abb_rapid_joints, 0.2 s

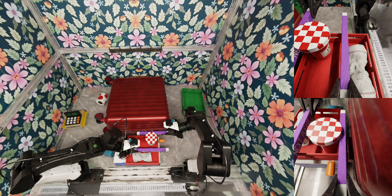R joints -5 77 52 -69 -54 -97, 202 -186 151, 0 81 -59, 100 0 0, 14. L joints -60 61 35 -11 23 18, 101 -3 150, 1 -81 -58, -100 -1 0, 14. Camera -135 -72 897, 64 0 -77, -2 -100 -2
T_ROB_R: MoveAbsJ [-4.5,77.0,51.5,-69.2,-54.2,-96.8], vmax, fine, tool0;
T_ROB_R: g_MoveTo 13.7;
T_ROB_L: MoveAbsJ [-60.5,61.5,34.5,-11.4,23.3,17.8], vmax, fine, tool0;
T_ROB_L: g_MoveTo 13.9;

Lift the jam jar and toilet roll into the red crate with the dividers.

T_ROB_R: MoveAbsJ [-4.5,76.9,51.4,-69.0,-54.3,-96.8], vmax, fine, tool0;
T_ROB_R: g_MoveTo 0.0;
T_ROB_L: MoveAbsJ [-60.1,61.6,34.8,-11.6,24.1,18.5], vmax, fine, tool0;
T_ROB_L: g_MoveTo 0.0;
